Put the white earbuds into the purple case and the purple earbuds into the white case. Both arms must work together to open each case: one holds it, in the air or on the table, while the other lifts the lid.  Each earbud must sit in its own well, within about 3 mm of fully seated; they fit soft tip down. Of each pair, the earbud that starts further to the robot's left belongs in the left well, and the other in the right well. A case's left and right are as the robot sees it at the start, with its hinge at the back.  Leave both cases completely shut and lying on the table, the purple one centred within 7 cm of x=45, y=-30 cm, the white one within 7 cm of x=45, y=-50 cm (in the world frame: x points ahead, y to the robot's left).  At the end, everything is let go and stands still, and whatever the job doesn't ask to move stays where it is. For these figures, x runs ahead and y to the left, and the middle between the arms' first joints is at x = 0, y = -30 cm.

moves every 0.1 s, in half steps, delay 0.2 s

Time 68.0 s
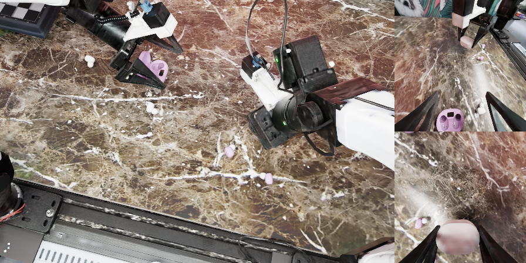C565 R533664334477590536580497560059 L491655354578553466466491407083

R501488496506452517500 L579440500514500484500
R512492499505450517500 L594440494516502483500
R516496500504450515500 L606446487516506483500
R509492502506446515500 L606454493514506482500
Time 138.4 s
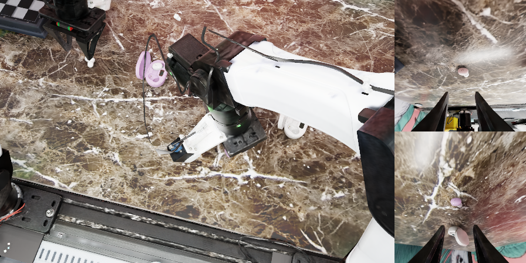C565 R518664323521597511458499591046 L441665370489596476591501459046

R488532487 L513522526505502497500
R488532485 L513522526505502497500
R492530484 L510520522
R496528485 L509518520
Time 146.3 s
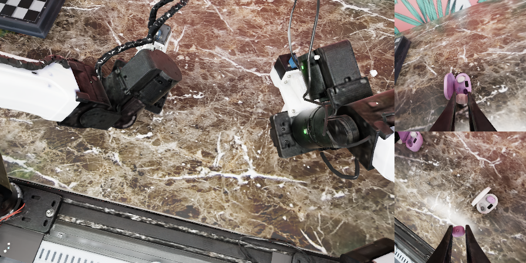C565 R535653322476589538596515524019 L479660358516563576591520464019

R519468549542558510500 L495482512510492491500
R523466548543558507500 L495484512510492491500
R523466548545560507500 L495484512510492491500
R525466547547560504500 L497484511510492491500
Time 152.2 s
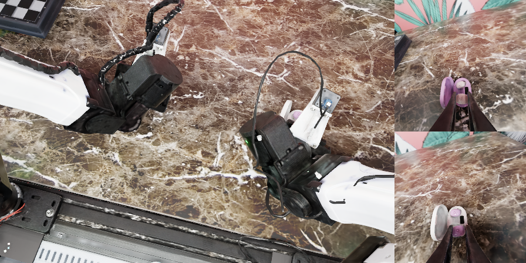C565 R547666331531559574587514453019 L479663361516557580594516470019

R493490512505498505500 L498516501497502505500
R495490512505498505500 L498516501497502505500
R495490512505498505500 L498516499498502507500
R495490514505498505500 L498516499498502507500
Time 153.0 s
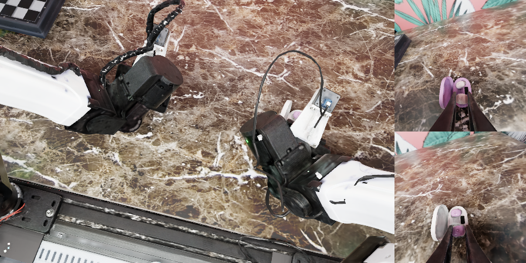C565 R547666331530560574587514453019 L479664361516558580594517470019

R495490512507500504500 L498510501
R497488511505500503500 L498510501
R495488512505500503500 L498510501
R495490512505500503500 L498508501
R495488512505500503500
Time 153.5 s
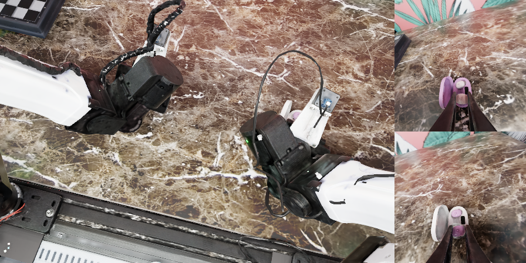C565 R547666331530560574587515453019 L479665361515558580593518469019

R495488512505500503500
R495488512505500503500
R495488512505500503500
R495488512505500503500
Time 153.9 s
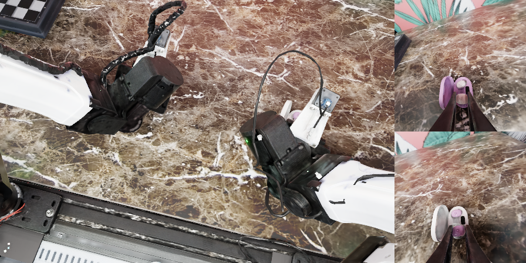C565 R547666331530560574587514453019 L479665362515558580593519469019

R495488512505500503500
R495488512505500503500
R494488510505498503500
R496490509505498503500
R496492507
R497494505
R495496503
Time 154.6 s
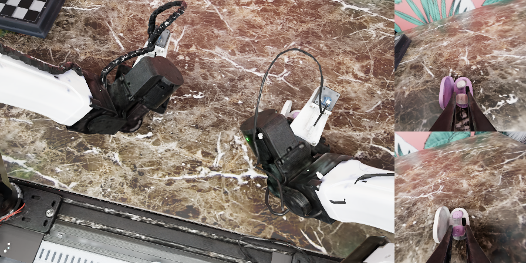C565 R546665332530559575587515453019 L479665362515558580593519469019

R495496503
R495496503
R497496503
R497496503
R497496503
R497496503
R497496503
R497496503
R497496503
R496496501
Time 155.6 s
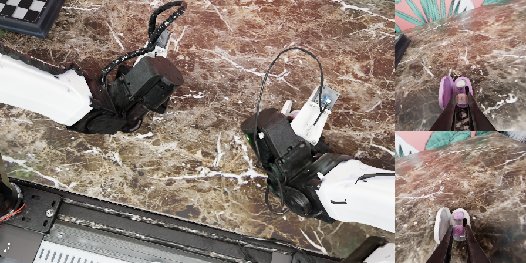C565 R546665332529559576587516454019 L479665361515559580593519469019

R498496501
hold
hold
hold
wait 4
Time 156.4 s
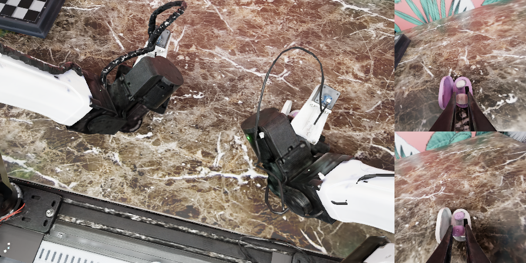C565 R546665332529558576587516454019 L479665361515559580593519469019

hold
R500504500 L500502500
R500506500 L500506500
R500512500 L500510500
R501516498 L500512500
R503522497 L501510502
R505524495 L501508502
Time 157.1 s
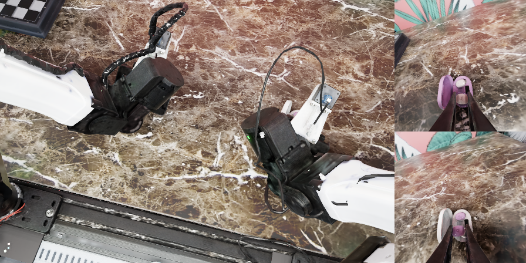C565 R546665333528558577587518454019 L479667361514559579593520468019

R508524492 L501506502
R510524489 L498506501
R511522487 L498506499
R511524487495500495500 L498506499
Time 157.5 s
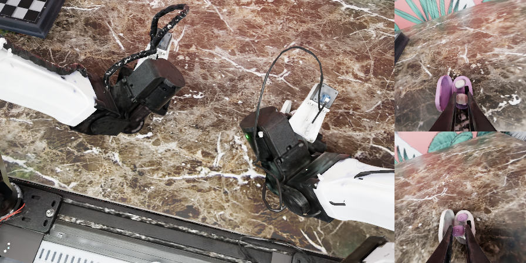C565 R545665334528557577587520455019 L479667362514559580593519469019

R511524487495500495500 L498504499
R512524484495500495500 L498504499
R512522484493500496500 L497504497
R512522484493500496500 L497504497
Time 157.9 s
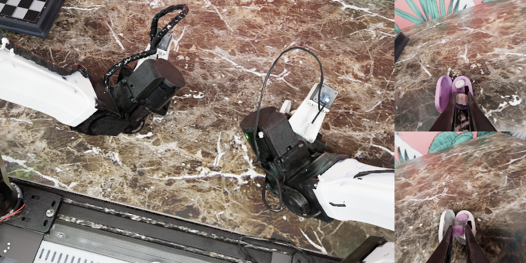C565 R545665334528557578587520455019 L479668362514559580593519469019

R511520487495500495500 L498504499
R511520487495500495500 L497504497
R511520487495502495500 L497504497
R513520486495502495500 L497502497
R513520486495502495500 L497502497
R511520487495500495500 L498504499
R511520487495500495500 L497504497
R511520487495500495500 L497504497
R511520487495502495500 L497504497
R513520486495502495500 L497502497
R511520487495502495500 L495504497
R513520486495500495500 L498502499
R513520486495500495500
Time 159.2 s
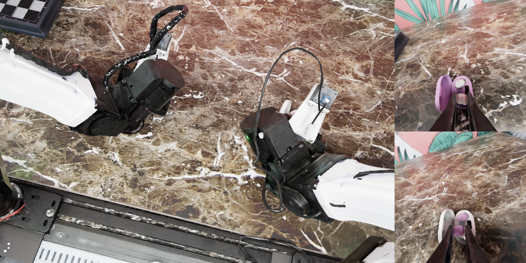C565 R545665334527557578587520455019 L479668362514559580593519469019

R511520487495500495500
R511520487495500495500
R511520487495502495500
R513520486495502495500
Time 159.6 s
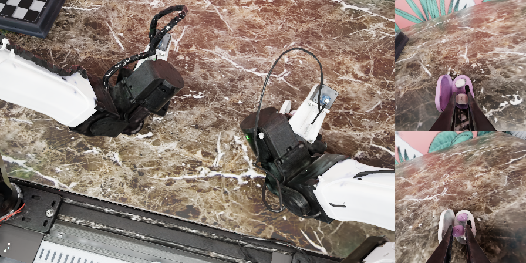C565 R545665334527557578587520455019 L479668362515559580593519469019

R511520487495502495500
R513520486495500495500
R511520487495500495500
R512520484495500495500
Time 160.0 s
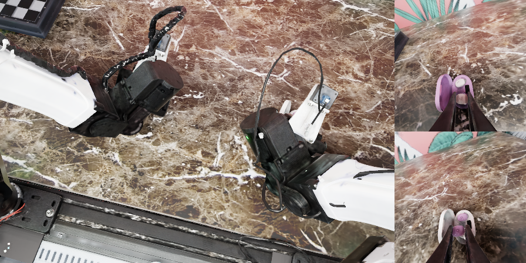C565 R545665334527557578587520455019 L479668362515559580593519469019

R514522484495502495500
R514522484495502495500
R512522484495502495500
R512522484495500495500
R512522484495500495500
R512522484495502495500
R513520486495502495500
R513520486495502495500
R513520486495502495500
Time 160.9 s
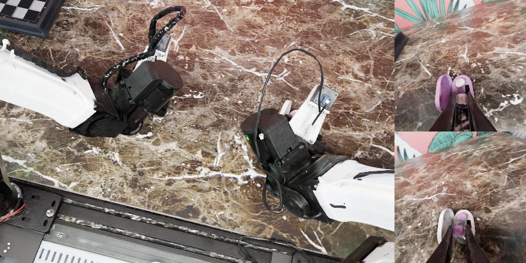C565 R545666334527557578587520455019 L479668362515559580593519469019

R511520487495500495500
R511520487495500495500
R513520486495500495500
R513520486495502495500
R512520484495502495500
R513520486495502495500
R513520486495500495500
R513520486495500495500
R513520486495502495500
R513520486495502495500
R513520486495502495500
R513520486495500495500
R513520486495500495500
R513520486495502495500
R513520486495502495500
R513520486495502495500
R513520486495500495500
R514522482495500495500
R514522482495502495500
R511518485
R510514489
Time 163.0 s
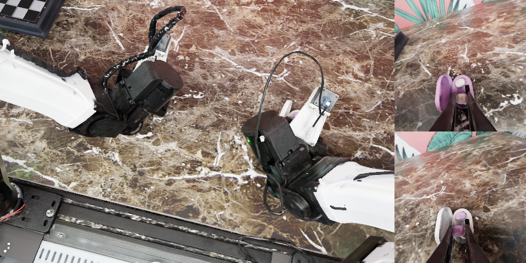C565 R546667333528557577587519454019 L479668362515559580593519469019

R512514489
R512514489
R510514489
R510514489
R510514489
R512512489
R512512489
R512512489
R510512489
R510512489
R510510491
R509510494
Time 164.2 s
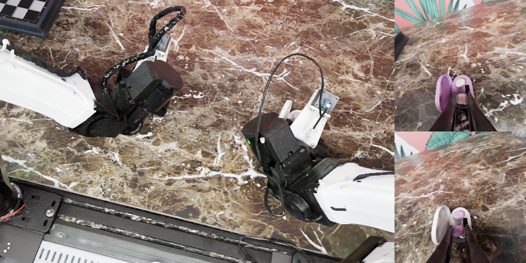C565 R546667332528558577587518454019 L479668362515559580593519469019

R509510494
R509508494
R509508494
R507508494
R506508492
R507506494
R507506494
R507506494
R507508494
R507506494
R507506494
R508506492498500499514 L502498499500500500514
R512504491498502499507 L506498498500500500507
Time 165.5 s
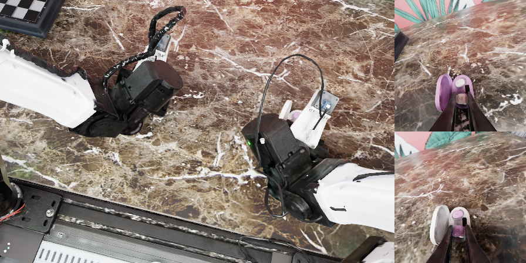C565 R546668332528558576587518454019 L479668362515559580593519469019

R510504491 L506498498
R508504492 L506498498
R510508491 L506498498
R510508491 L504498499
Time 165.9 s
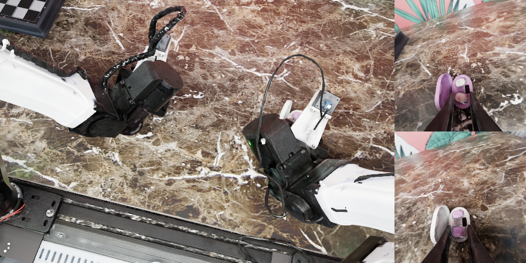C565 R546667332528558577587518454026 L479668362515559580593519469027

R510502491 L504492501
R510496491 L504488501
R510480489 L506472498
R509468487 L509456496
R508448481 L512432489
R504432476 L513420480
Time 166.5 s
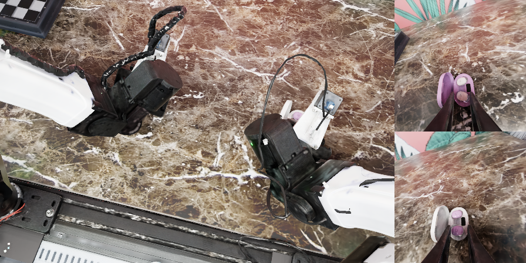C565 R547665331528558577587518454026 L478666361514559579593520469027

R501448481485496506500 L505440480489492507500
R503472487471492514500 L493462489478484518500
R502498491458486519500 L481484497466480527500
R497506495450482523500 L469500494459478533500
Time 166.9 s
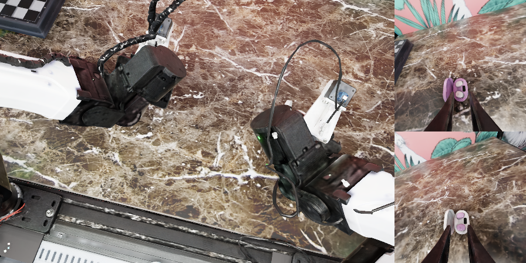C565 R547654330524559577586523455026 L482653360515561578594516469027

R484504496449476528540 L464520489453480535540
R476500496448472530540 L459530484449480536540
R472504495448470530540 L462536481455482532540
R471508491446470531527 L468536481460486527527
